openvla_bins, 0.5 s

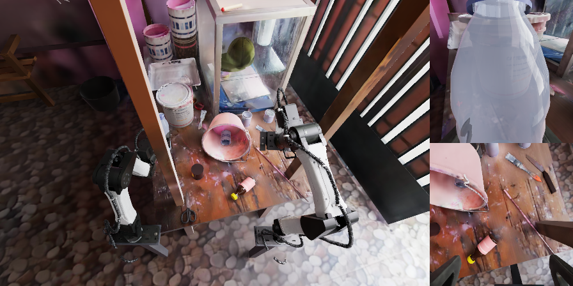R 230 2 813, -2 10 99, 100 4 2, 94. L -260 -56 1064, 21 -73 65, 98 18 -11, 59. Camera 973, 2 -56 -83

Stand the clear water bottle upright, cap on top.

128 128 128 128 128 128 255 128 128 128 128 127 129 49
